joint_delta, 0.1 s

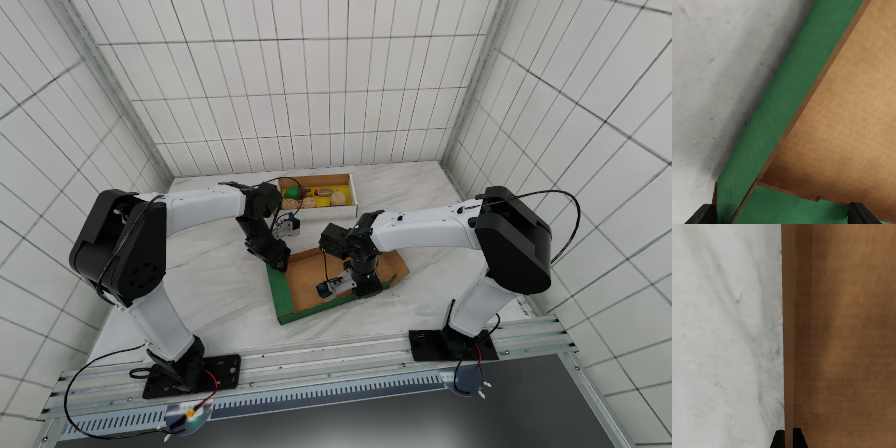R joints 60 91 55 -56 0 -48, 147 -103 35, -2 -3 -100, 98 22 -2, 2. L joints -29 100 68 -57 12 17, 251 123 54, -10 -18 -98, -71 -68 20, 63. Camera -164 -1 675, 66 -7 -75, -11 -99 0

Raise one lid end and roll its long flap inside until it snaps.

R493499505515506524498 L487473458507474335498
